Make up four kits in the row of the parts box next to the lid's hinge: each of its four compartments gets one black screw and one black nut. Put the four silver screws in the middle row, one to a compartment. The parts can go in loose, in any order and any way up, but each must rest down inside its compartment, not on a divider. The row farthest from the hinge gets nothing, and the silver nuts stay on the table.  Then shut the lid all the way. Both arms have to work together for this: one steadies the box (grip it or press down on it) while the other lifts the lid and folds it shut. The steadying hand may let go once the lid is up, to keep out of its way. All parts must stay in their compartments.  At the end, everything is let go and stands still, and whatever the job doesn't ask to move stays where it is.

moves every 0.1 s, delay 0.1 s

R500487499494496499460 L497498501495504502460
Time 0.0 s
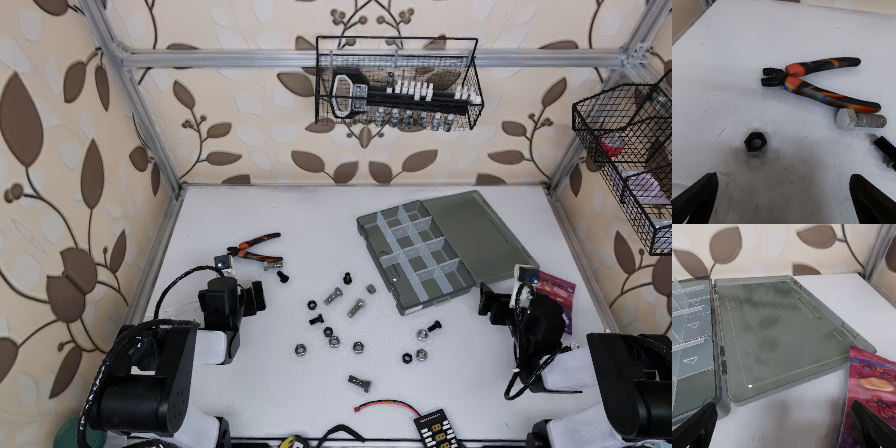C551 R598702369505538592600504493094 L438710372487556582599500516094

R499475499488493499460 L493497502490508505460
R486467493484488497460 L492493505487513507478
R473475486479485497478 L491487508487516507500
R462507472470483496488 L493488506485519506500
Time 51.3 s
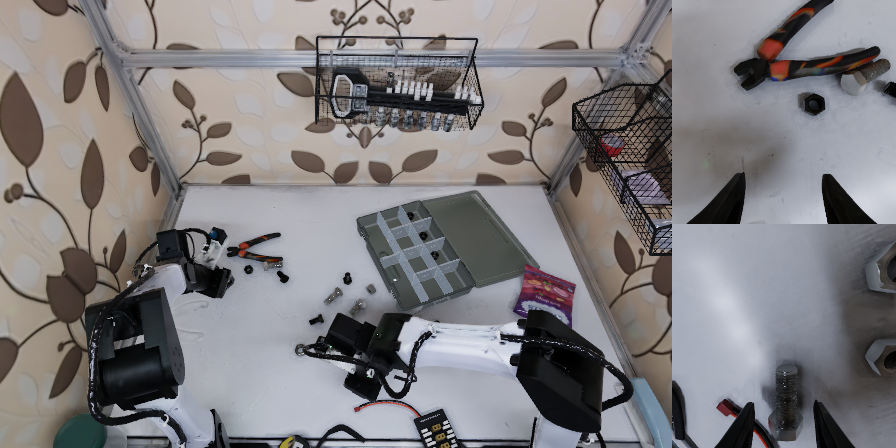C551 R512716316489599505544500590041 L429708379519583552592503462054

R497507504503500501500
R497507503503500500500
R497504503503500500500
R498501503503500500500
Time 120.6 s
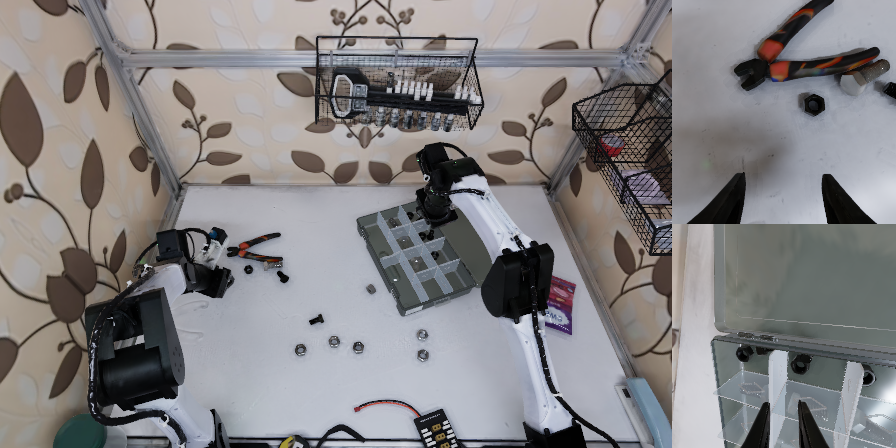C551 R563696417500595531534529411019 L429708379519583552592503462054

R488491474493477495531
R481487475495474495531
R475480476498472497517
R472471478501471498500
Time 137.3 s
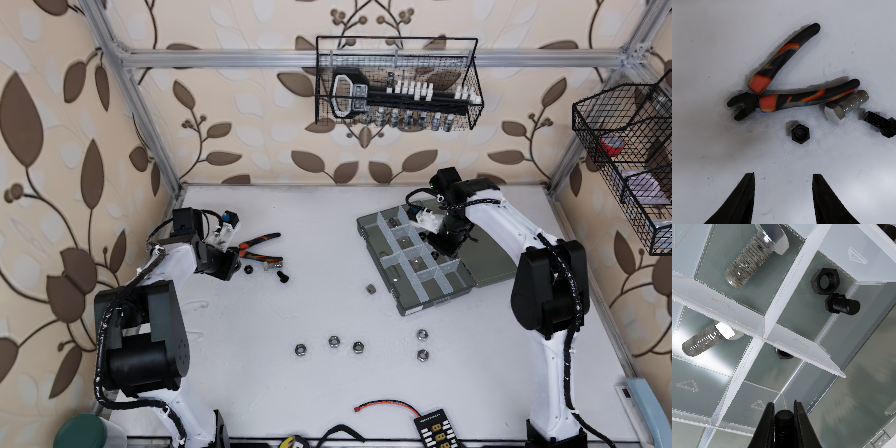C551 R567707394509598516564482574013 L438700389517587545591504460041

R498519502 L508521496480492505500
R500519500 L505539493483492505500
R500513501 L501534496487494504500
R499508502 L501521499492496503500
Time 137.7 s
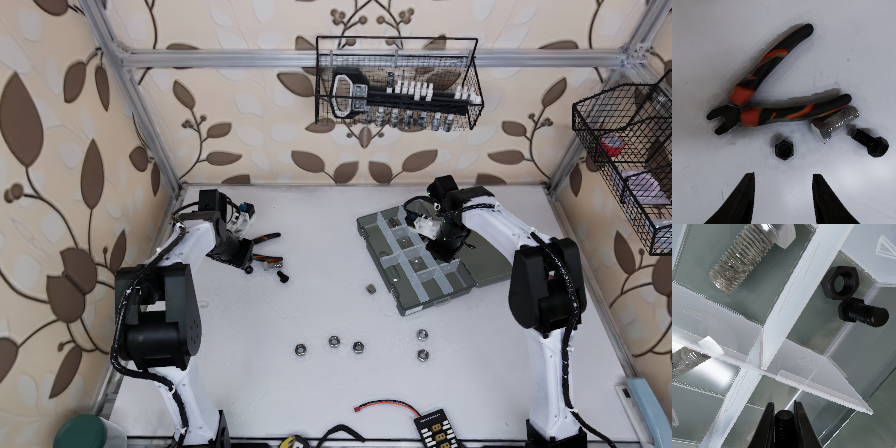C551 R567713394509598515565483574013 L442706390512593533593501463041

R499504501500500500514 L498505500497497502500
R499503500500500500508 L496499502499497502500
R500502499500500500506 L497500501499497502500
R500502499 L497500500499498502500
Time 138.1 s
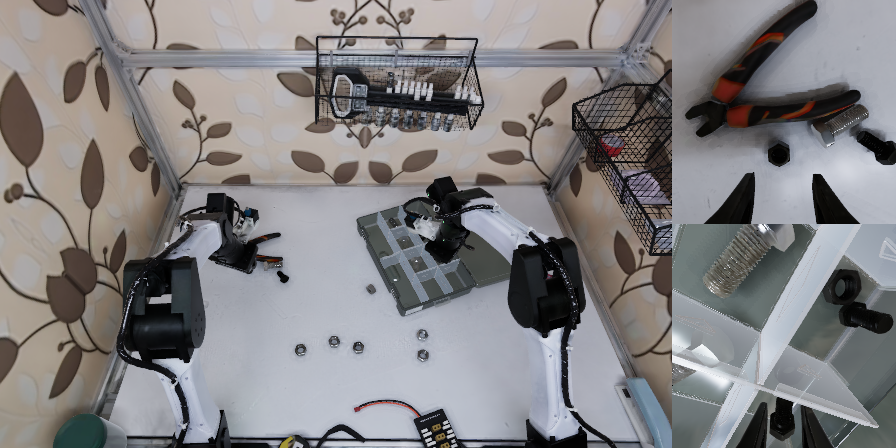C551 R567713395509598516565482574022 L442709389510595530593501464041

R500502498 L498500500
R500502498
L500502499
R501487498 L501503499
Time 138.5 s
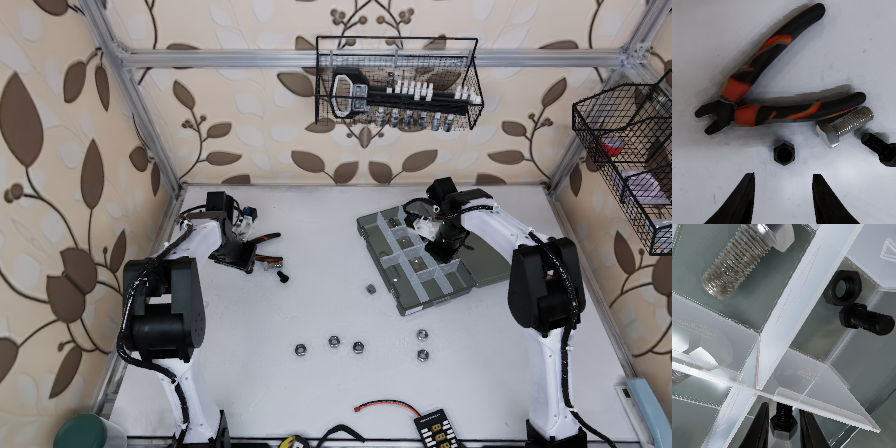C551 R567714395509598516565482574020 L442708390508595531594503466041

R500474498 L501503499
R501459497 L501502499
R501447498501501500500
R502447497
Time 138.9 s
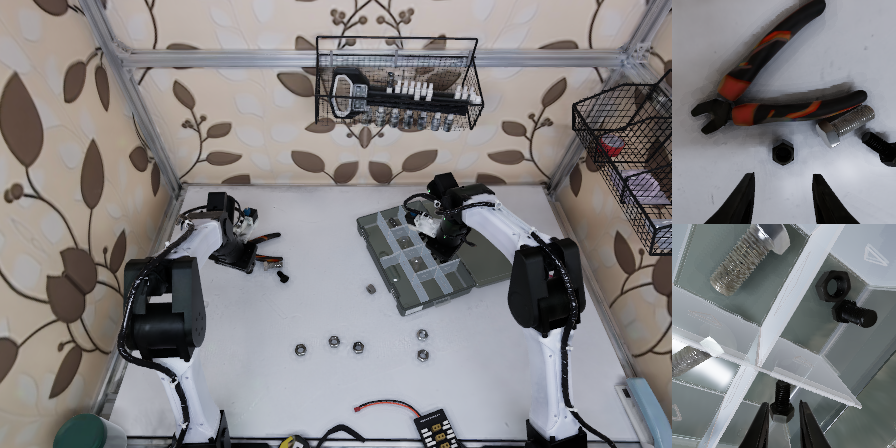C551 R567707396509598516565482574020 L442709389508595530594502466041

R509452484503508503500
R515456473505513505500
R513463474505512505500
R514466476510514506500
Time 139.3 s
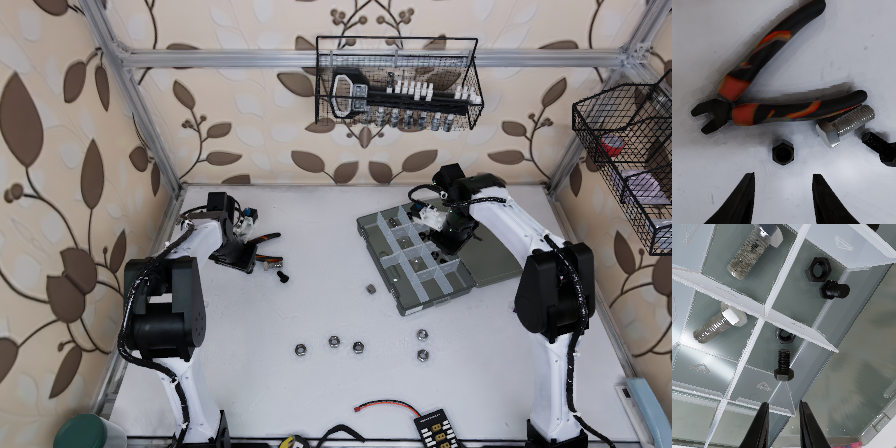C551 R569700390509598515569483570020 L442709389508595530594502466041

R517474477513516508500
R515484478510514506500
R515481482513515508500
R514480485516516509500
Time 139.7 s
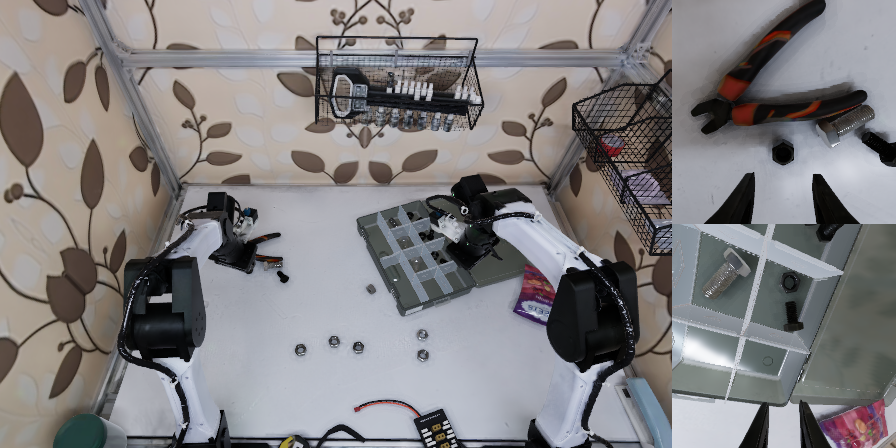C551 R575696380508598519580482557020 L442709389508595530594502466040

R512484484513514508500
R513482483514515508500
R513482484516516509500
R512487484513513508500
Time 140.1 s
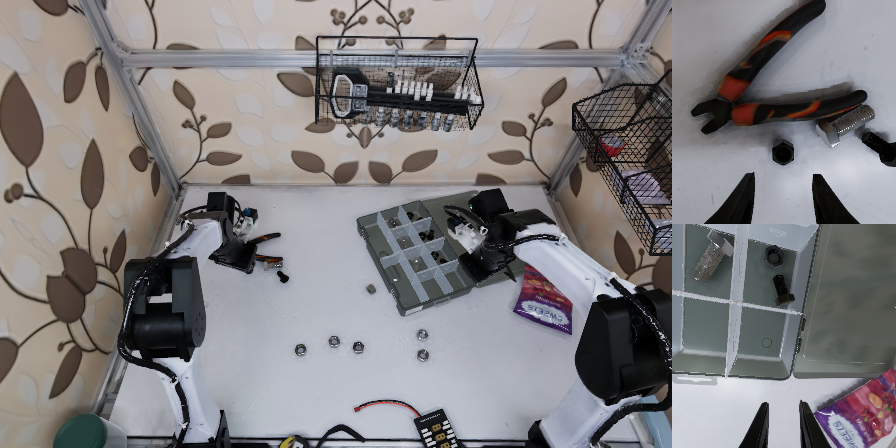C551 R580695372507597525587482545020 L442709389508595530594502466040

R514484483514514508500
R514484483515515509500
R512487485513513508500
R513486482514514509500
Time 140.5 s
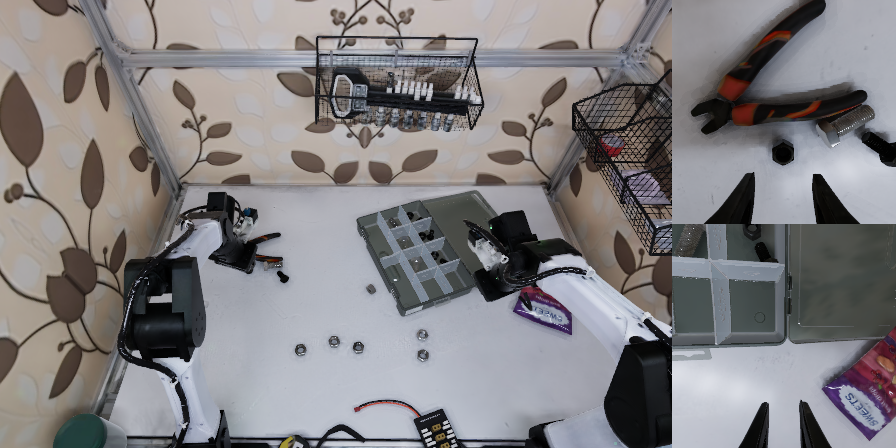C551 R587695360507595532595484528020 L442709389508595530594502466040

R514486482515515509500
R512489483513512508500
R512486483513512509500
R510487486513512509500
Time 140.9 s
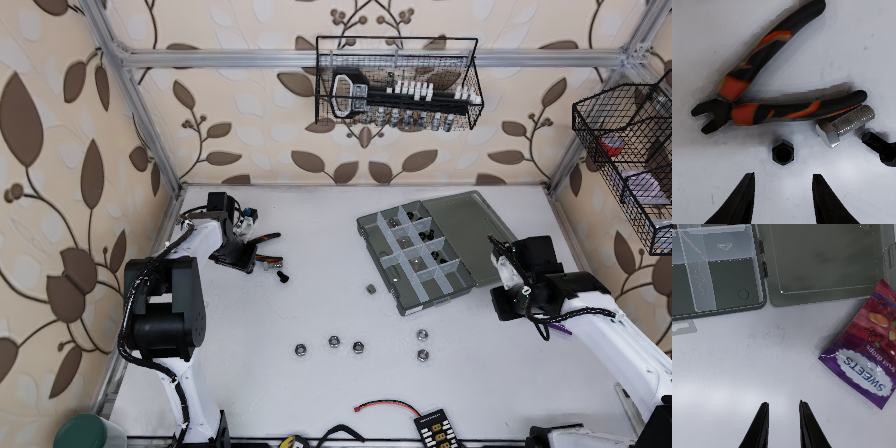C551 R592694353507592539598487515020 L442709389508595530594502466040

R511490484512512508500
R506489491510508507500
R505489495509506506500
R504491495508505506500
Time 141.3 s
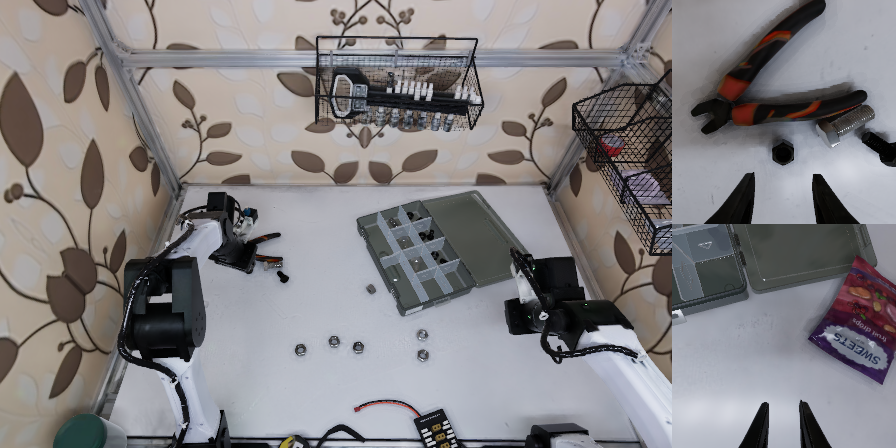C551 R596693347507589545600491503020 L442709389508595530594502466040

R504493493508505505500
R503491495508504505500
R502491497508503504500
R502492498506503504500
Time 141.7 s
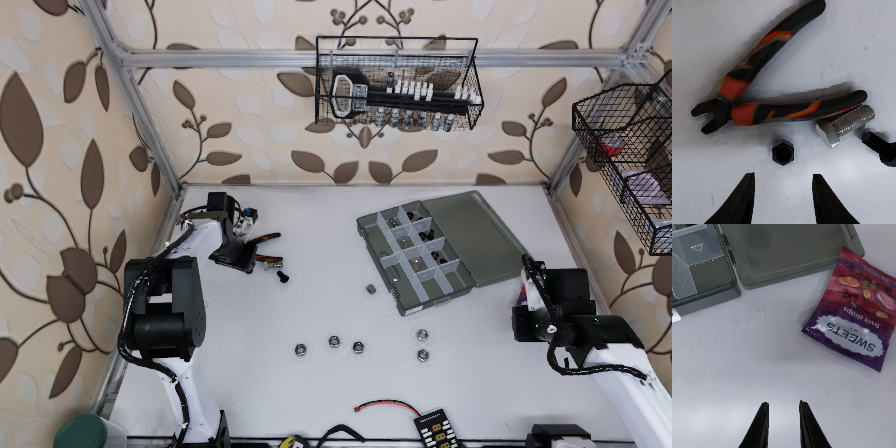C551 R598692343507588548600494496020 L442709389508595530594502466040

R501493497506502504500
R501493497506502504500
R501493497505502503500
R499493499505501503500
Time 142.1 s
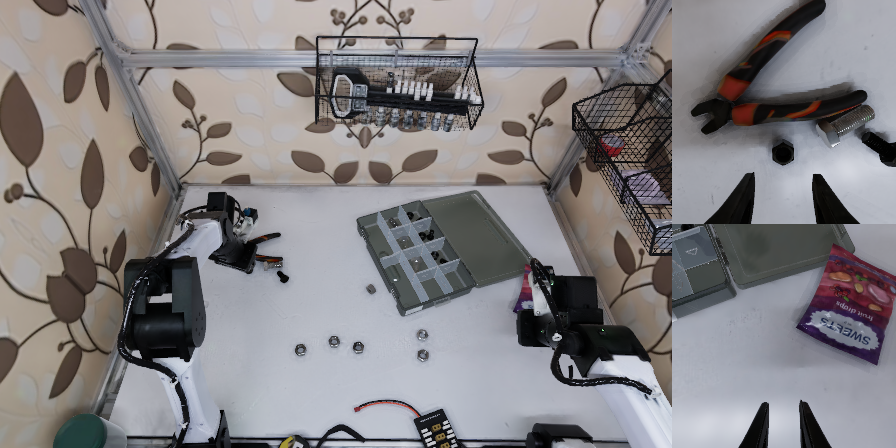C551 R600692341507586550600496493020 L442709389508595530594502466040

R498494501504500502500
R498494502503500502500
R498494503503499502500
R498493503504499502500
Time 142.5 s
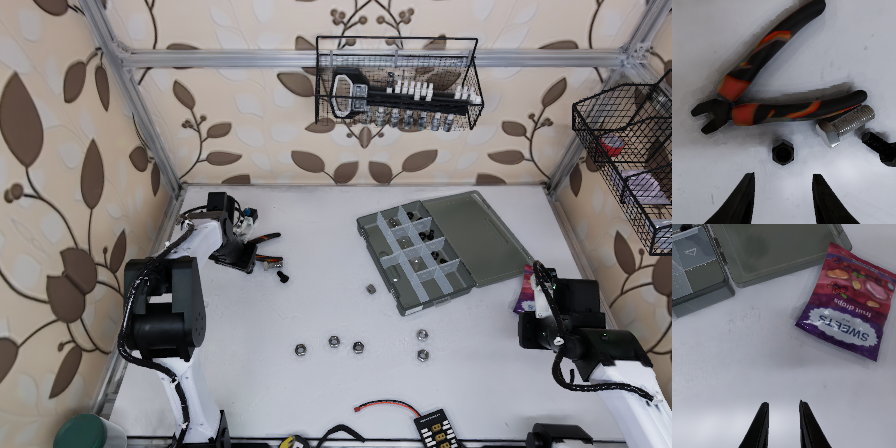C551 R600692341507586550600497491020 L442709389508595530594502466040

R498493504504499502500
R498493504504499501500
R498495504503499501500
R499496504
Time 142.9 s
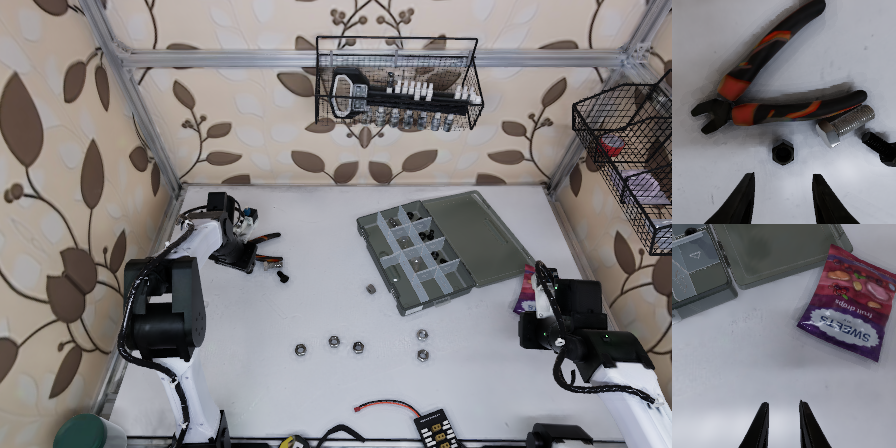C551 R600691340506586551600498492020 L442709389508595530594502466040

R499496503
R500496503
R501497503
R501498502
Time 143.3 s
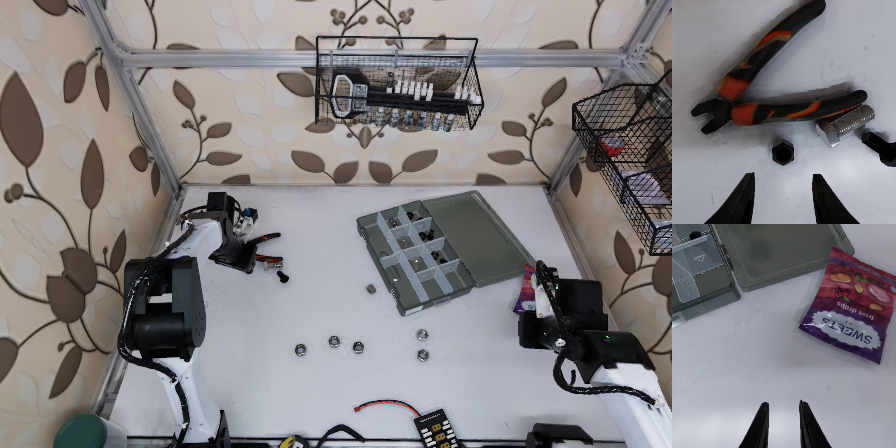C551 R599691341505585553600499492020 L442709389508595530594502466040

R501498501
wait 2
L500508502
L501515503500499500500
L501516503
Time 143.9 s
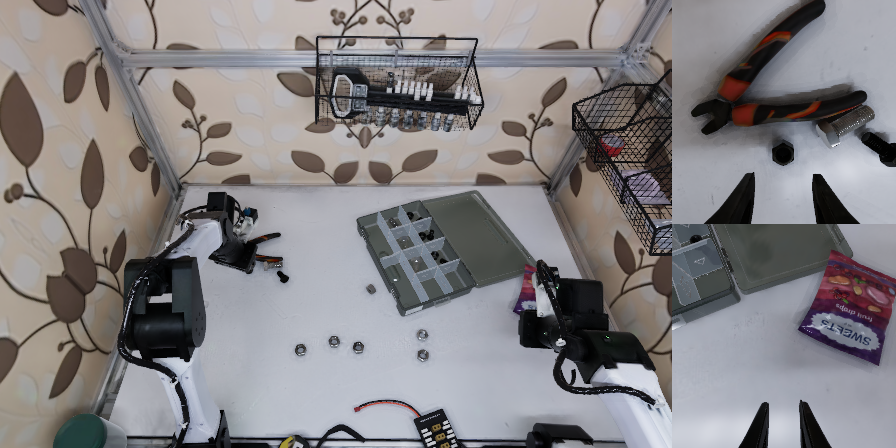C551 R599691341505585553600499492020 L442709390508595530594503466040

L501520501
L500520501
L500519502499498500500
L500518502
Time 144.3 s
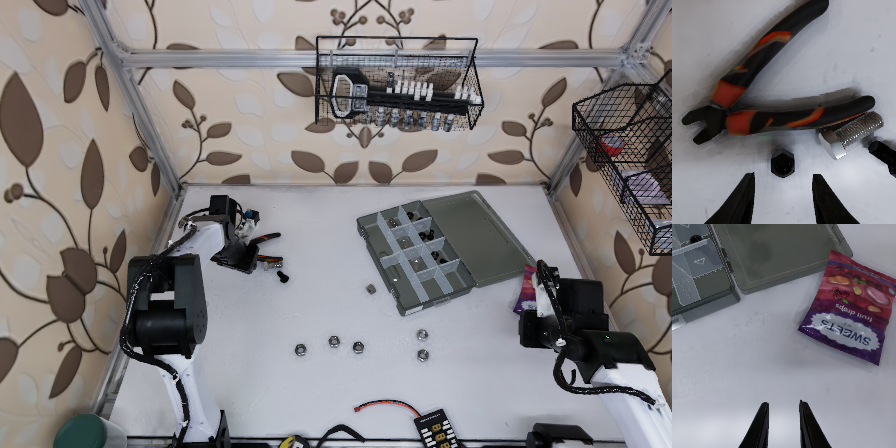C551 R599691341505585553600499492020 L442712391509595531594503466040

L500515500
L500515499
L499516499
L499517499
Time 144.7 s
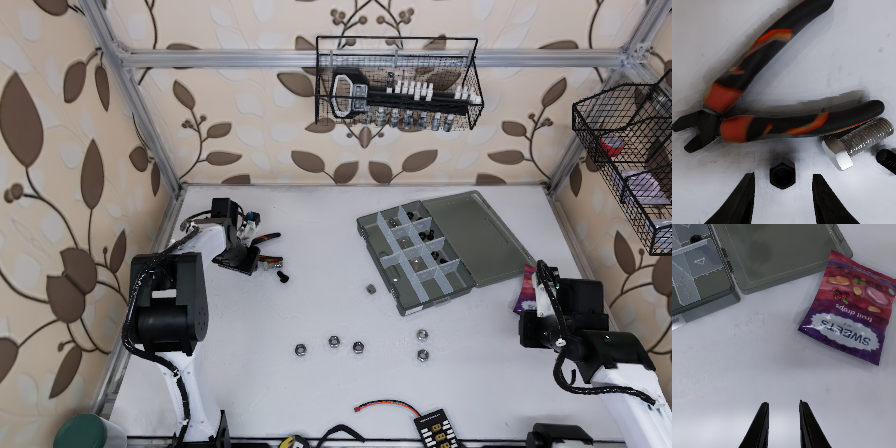C551 R599691341505585553600499492020 L442714391509595531594503466040

L499515498498498500500
L499512498
L499509498
L499509498
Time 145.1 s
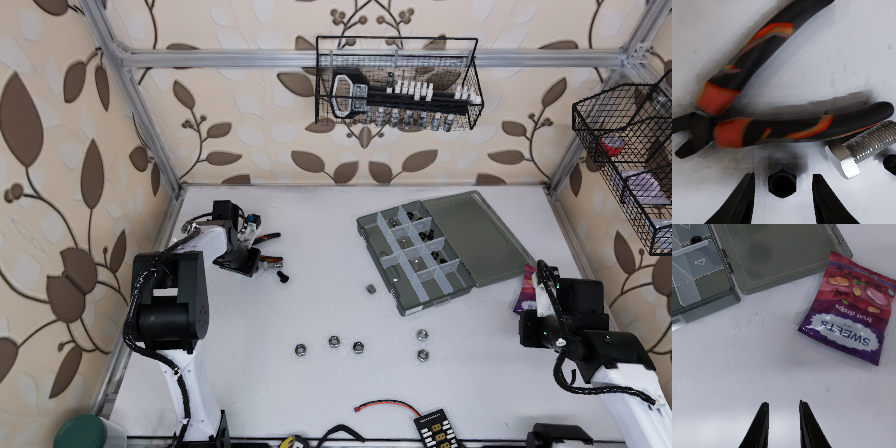C551 R599690341505585553600499492020 L442716392509595531594503466040

L499509498
L499509497
L499508497
L499505498
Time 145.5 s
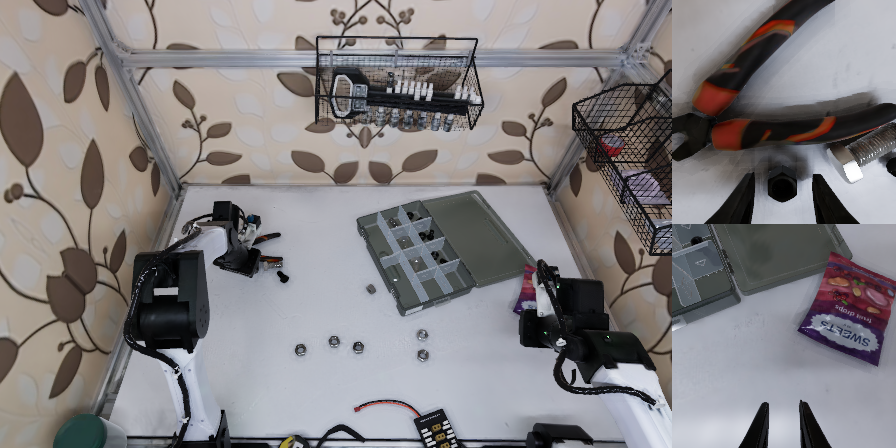C551 R599690341505584553600499492020 L442718391509595530594502467040

L499502500
hold
hold
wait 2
L499500500500500500460
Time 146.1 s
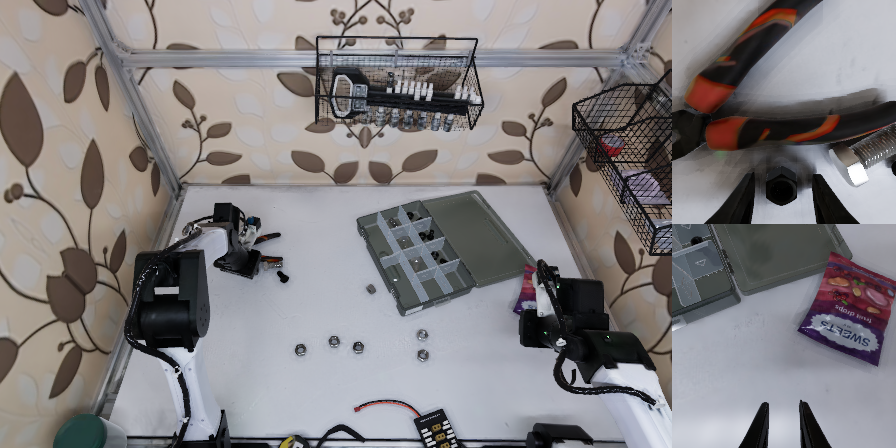C551 R599690341505584553600499492020 L442719391508595530595502468040

L500500500500500500460
L500500500500500500481
L500500500500500500481
L500500500500500500481
L501486500
L501472499500501500490
L509453498502504500490
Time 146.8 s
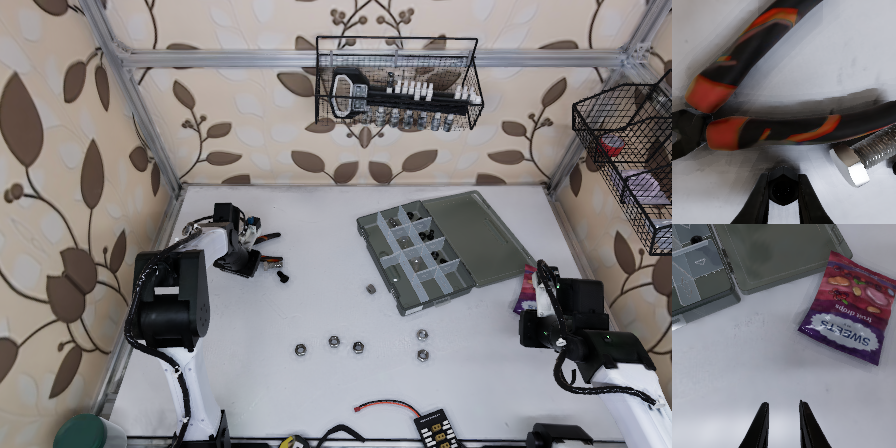C551 R599690341505585553600499492020 L442718390508596528595501468020

L517434500505507500490
L534429499508510499490
L547431497509511499490
L551450493507510499490
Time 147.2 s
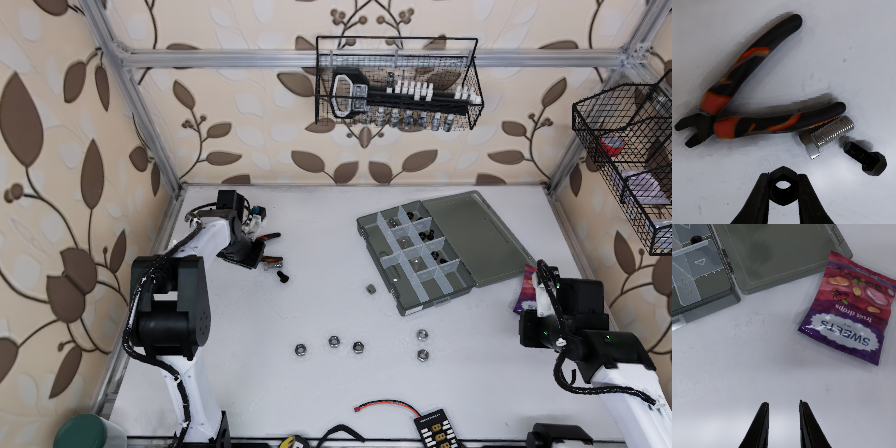C551 R599690341505585553600499492020 L449706391510595531593503462020

L549466491505508499490
L542474493505505499490
L539476496506504498490
L539475497507504498490
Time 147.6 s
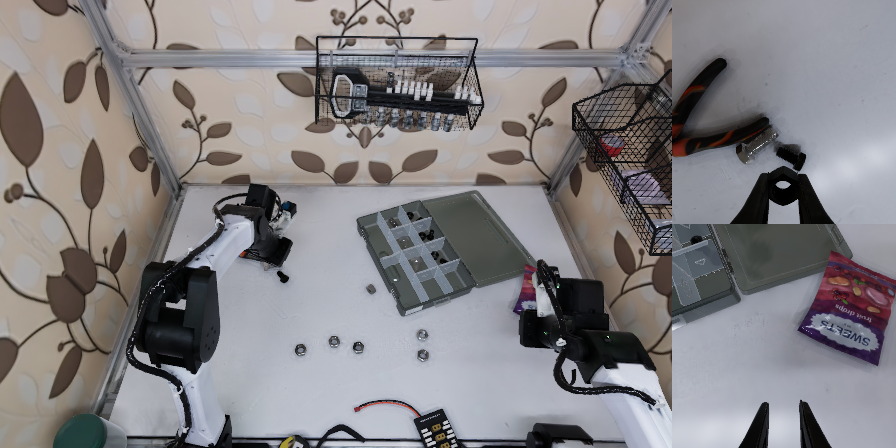C551 R599690341505585553600499492020 L466700389514594532587503452020

L540475499508504498490
L542475501509504497490
L543475503510504496490
L543475504510504496490
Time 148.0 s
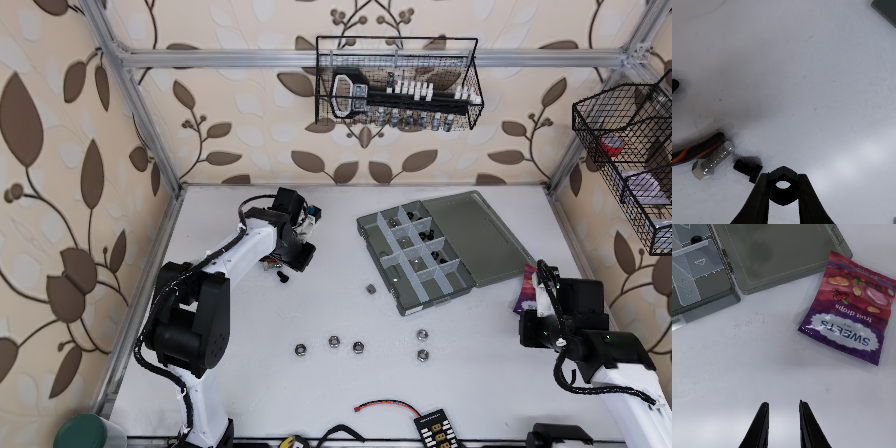C551 R599690341505585553600499492020 L482700385517593532583503445020

L543475505510504496490
L545476506510504495490
L545477508510504495490
L546481508509504495490
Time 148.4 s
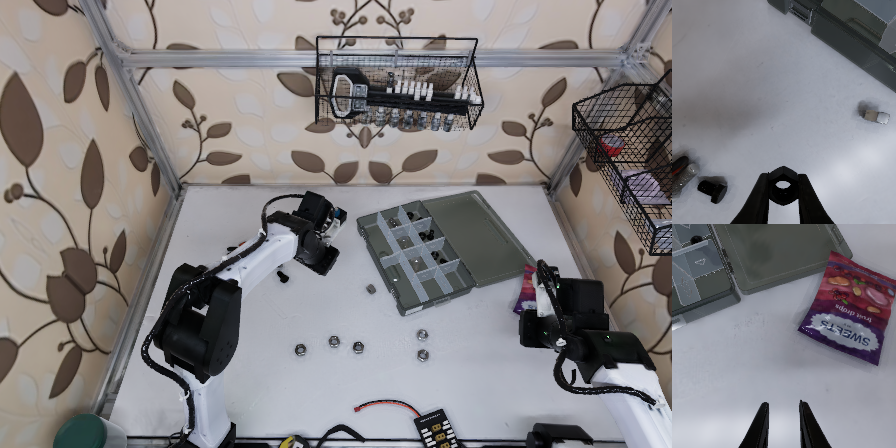C551 R599690341505585553600499492020 L494698383521591534580504440020

L546484508508504495490
L546486507507504496490
L546485507508504495490
L547484507508504495490
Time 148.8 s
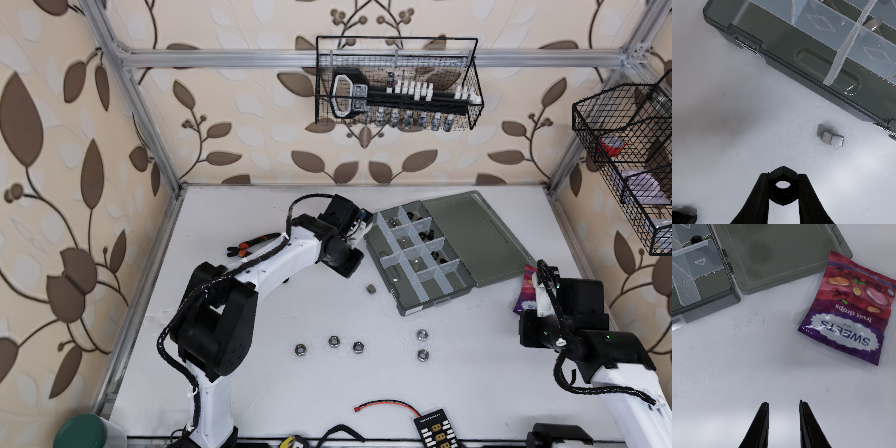C551 R599690341505585553600499492020 L509697383526590536575504435020

L547483507508504494490
L548483507507504494490
L548483507507504494490
L547483506507504494490
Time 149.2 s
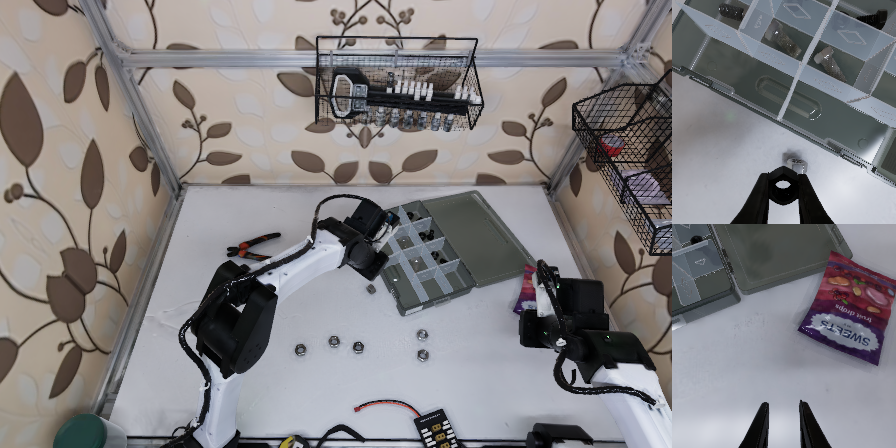C551 R599690341505585553600499492020 L523697382531588537571505430020

L548484505507505494490
L548484504507505494490
L548484505506505493490
L549485504506505493490
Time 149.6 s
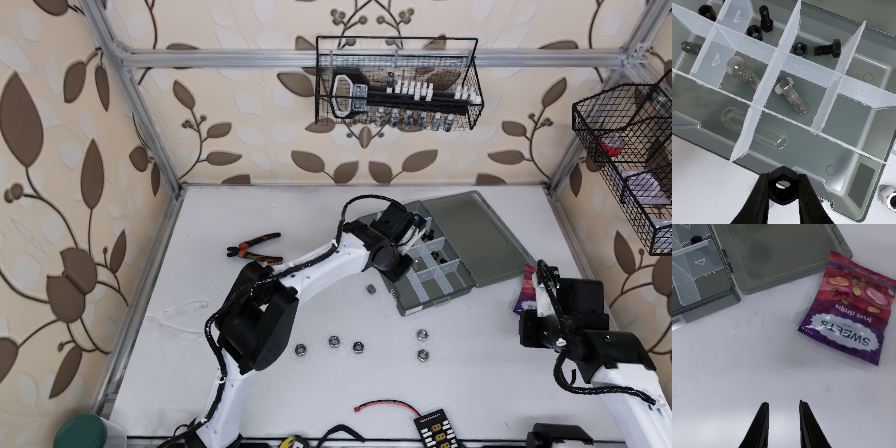C551 R599690341505585553600499492020 L538697381536586537566505425020

L549485504506505493490
L548485503506505493490
L548487501505506493490
L545488501504505494490
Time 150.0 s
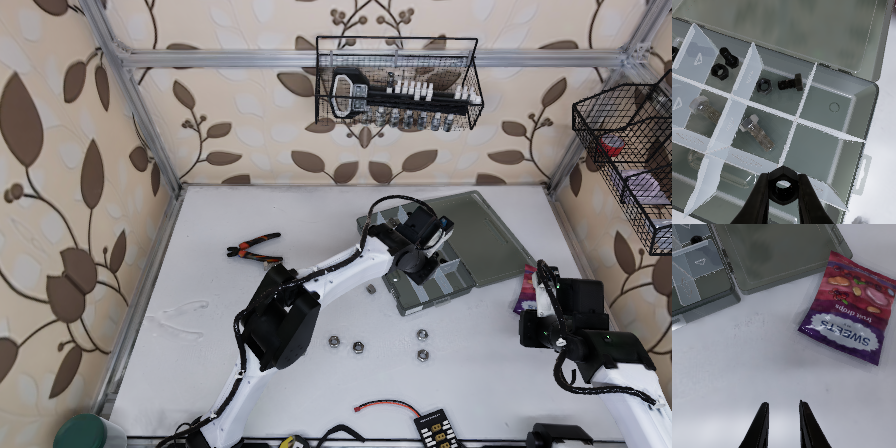C551 R599690341505585553600499492020 L553697380542583538561505421020

L539489501503505494490
L532490500503504495490
L522494499502503497490
L517496500502502497490
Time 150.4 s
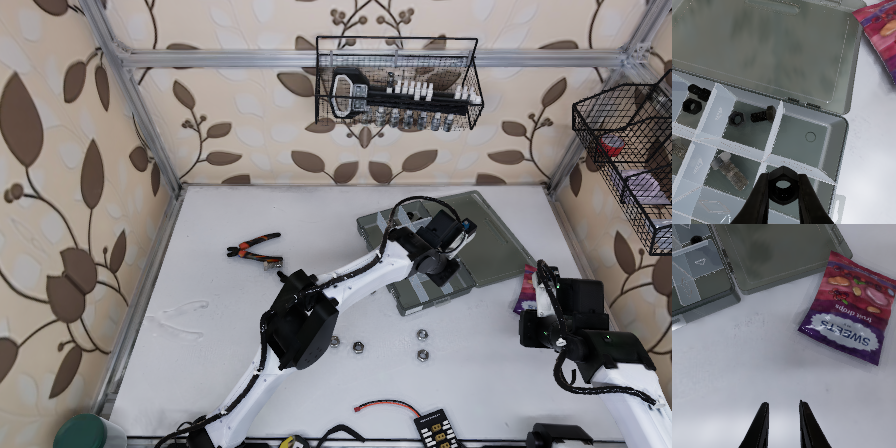C551 R599690341505585553600499492020 L566698380547580538557505418020

L514497501501501497490
L512497502501501497490
L513494503502501496490
L512492502502501496490
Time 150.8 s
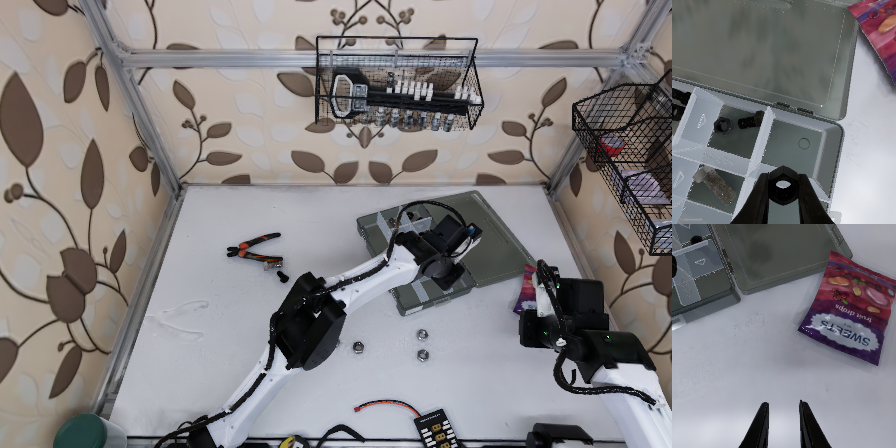C551 R599690341505585553600499492020 L568701380546581537557505418020

L513491502503501496490
L515490502503501495490
L513489503503501495490
L512486504503500495490
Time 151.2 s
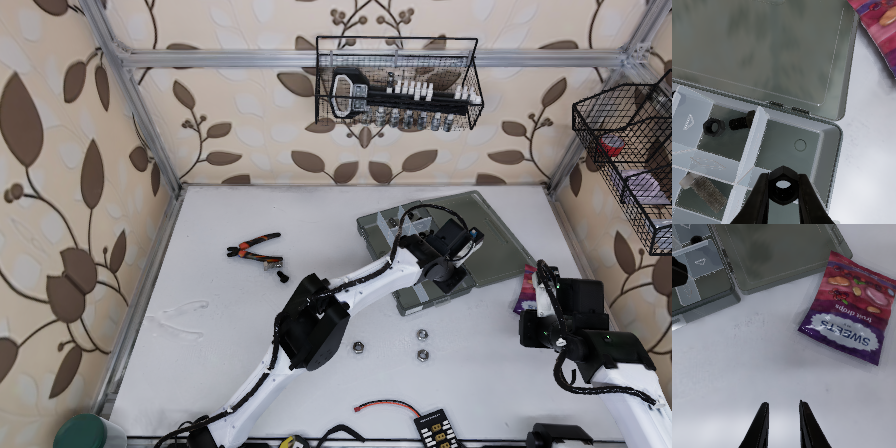C551 R599690341505585553600499492020 L569704378546582535556505417020

L510483506503500495490
L510482506504500494490
L508483504503500495490
L507485504503500495490
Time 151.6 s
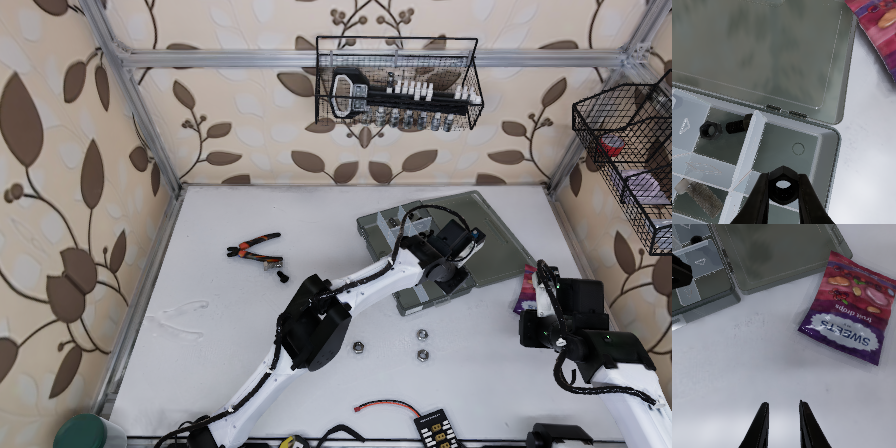C551 R599690341505585553600499492020 L570704379547581536556504417020

L507485503503501496490
L506486503502501496490
L505488502502501497490
L503492501
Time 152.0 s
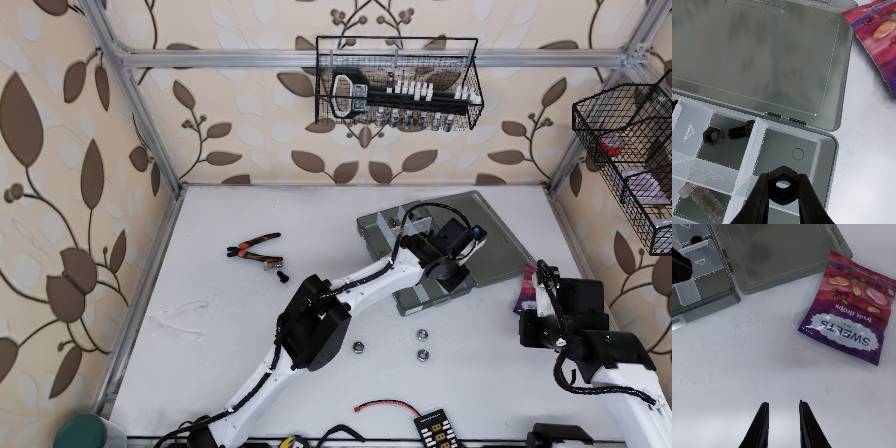C551 R599690341505585553600499492020 L571702380548579537556504418020

L501496500
L500497500
L500497500
L500497500
L500498500
L500498500
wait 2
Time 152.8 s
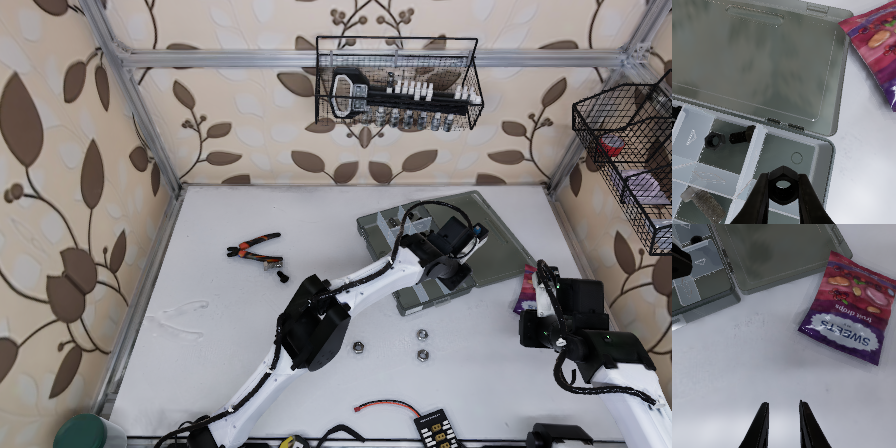C551 R599690341505585553600499492020 L572700380550578538556504417020

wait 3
L502507503
L505514507
L508523510
L508536511
L505544508497499503490
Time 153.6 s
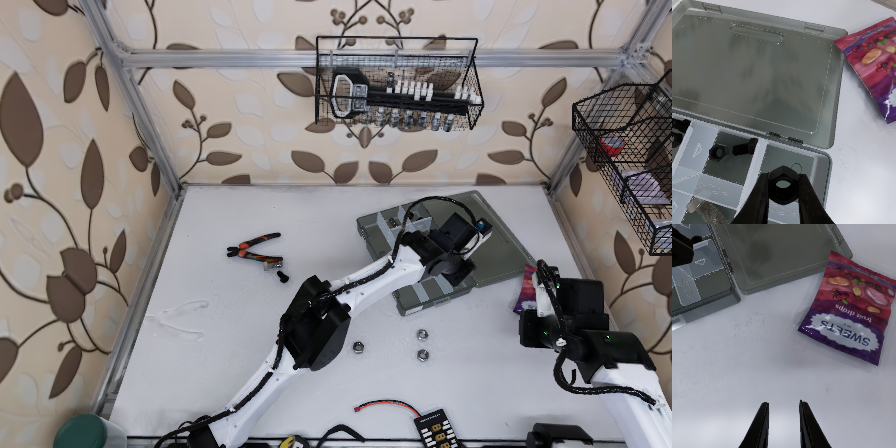C551 R599690341505585553600499492020 L575698382552576539556505417020

L504543506497499503490
L503530504
L503518504
L501512504500499500514
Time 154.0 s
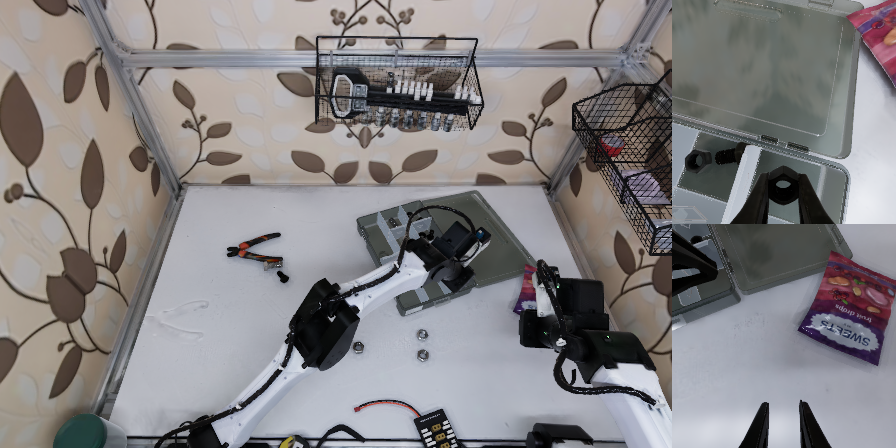C551 R599690341505585553600499492020 L576707383550578538556504417020

L501512504499499500508
L500513503499499501507
L499515502
L498518500
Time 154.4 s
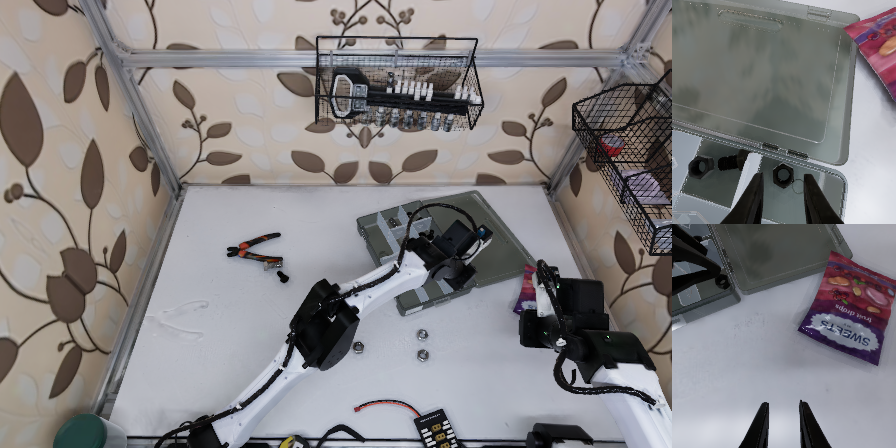C551 R599690341505585553600499492020 L577706384552576539556504417028

L497516500
L497511500
L495491499
L492475496
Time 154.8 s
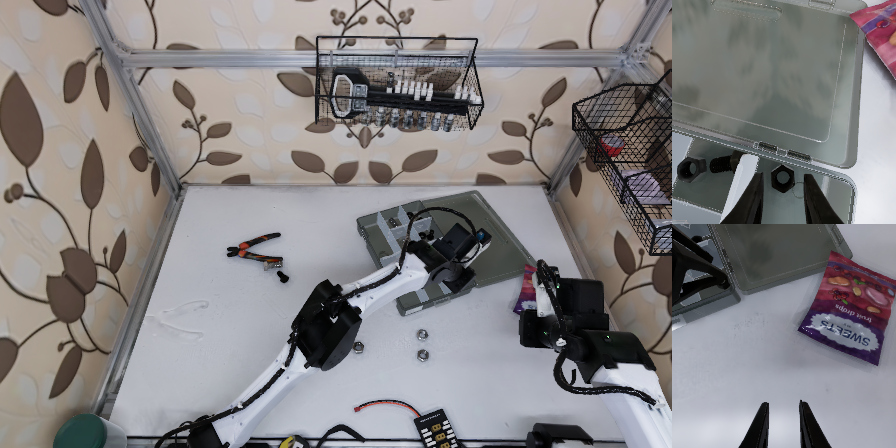C551 R599690341505585553600499492020 L577709384551577538556504417028

L486457494497496501500
L479440492496493501500
L466440494493488501500
L455446497492484501500
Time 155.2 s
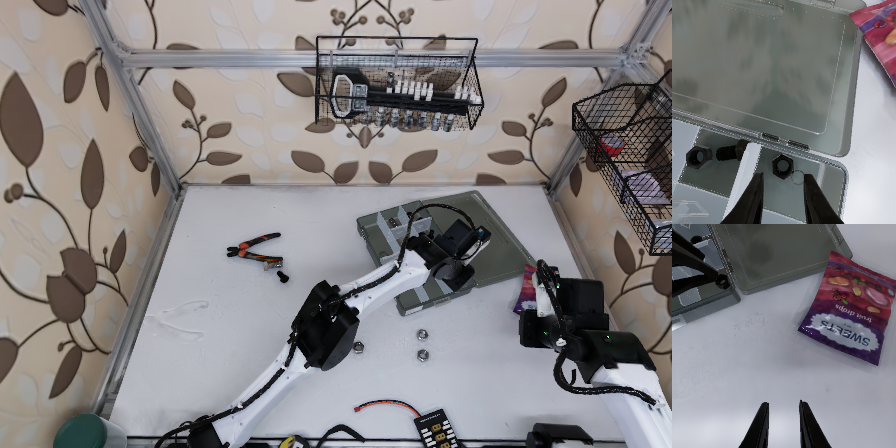C551 R599690341505585553600499492020 L575706382548580536557503418028

L456456499492484500500
L451470502492482501500
L449483502491481502500
L455489499492483503500
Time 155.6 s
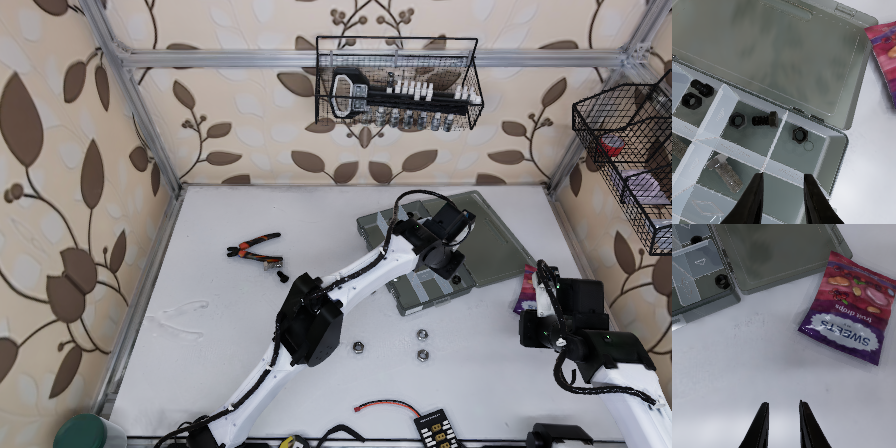C551 R599690341505585553600499492020 L562698382541584535570496429028

L455486501492482502500
L453482501493481501500
L457480500494483500500
L453479501494482500500
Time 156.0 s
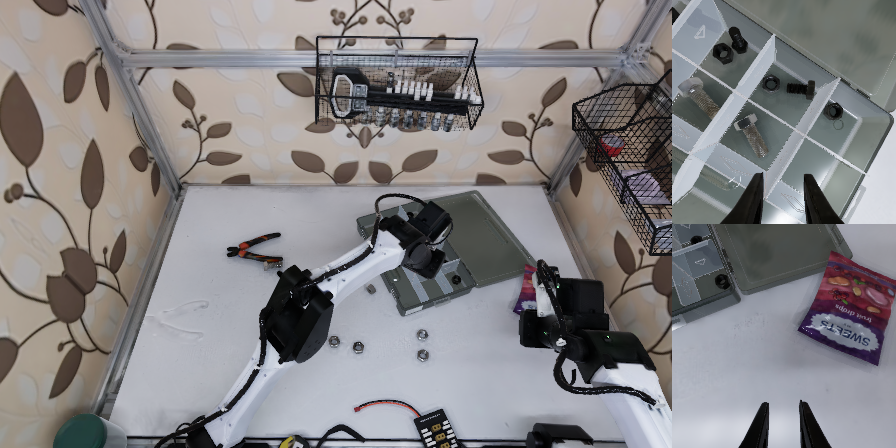C551 R599690341505585553600499492020 L551700382534588533579492439028

L451480501493481500500
L457483499494483501500
L454484498493482502500
L451486497492481502500
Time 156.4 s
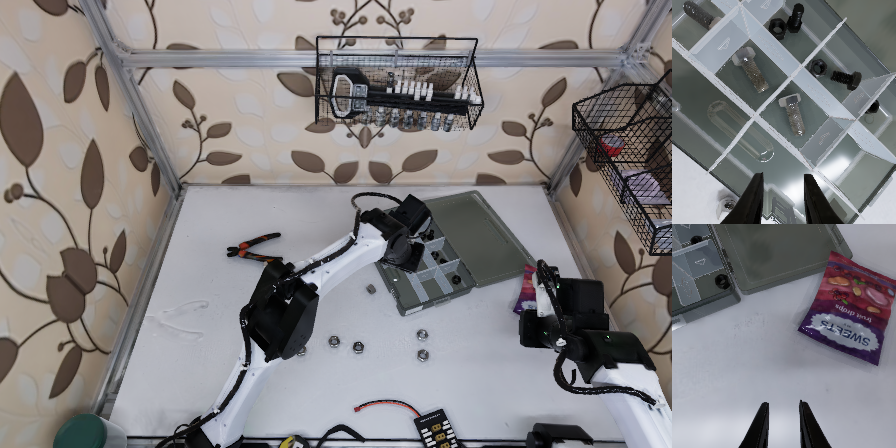C551 R599690341505585553600499492020 L540700384529590532588489454028

L456487495493483502500
L452486496492482502500
L450486496492481502500
L455487493493484502500
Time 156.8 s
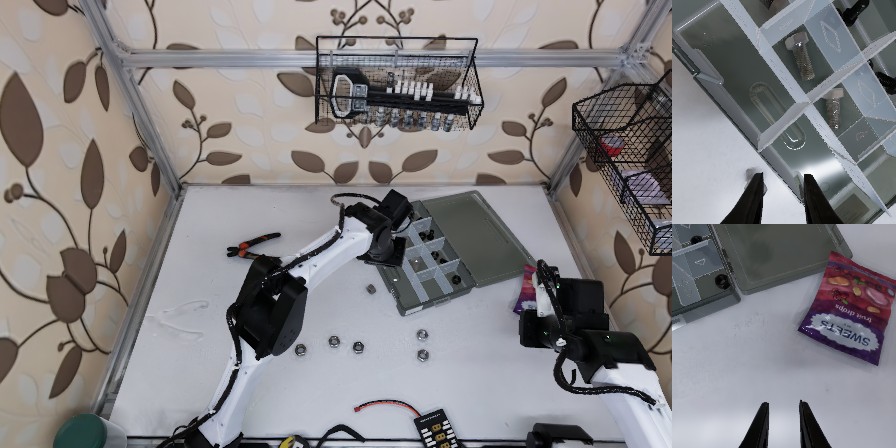C551 R599690341505585553600499492020 L528700385522593530594487470028

L452488492492482502500
L451488492491481502500
L457488491492484502500
L454489491491483502500
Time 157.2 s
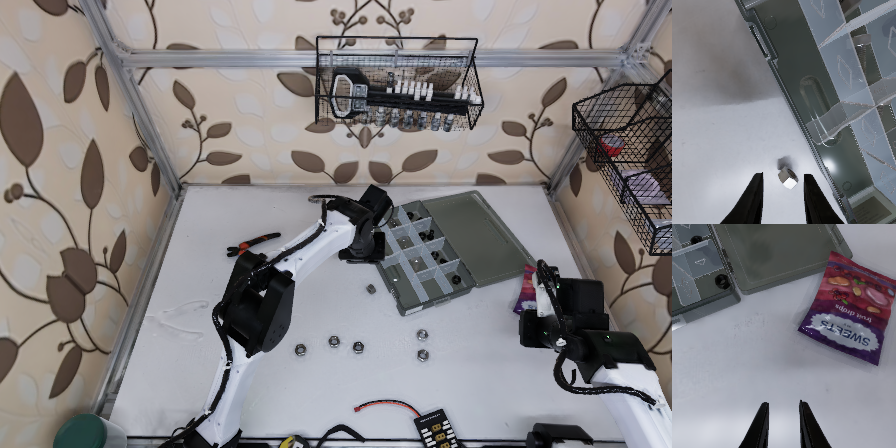C551 R599690341505585553600499492020 L514701386516595526599487489028

L451490489491482502500
L458490488491484502500
L455490488491483502500
L453490488490482502500
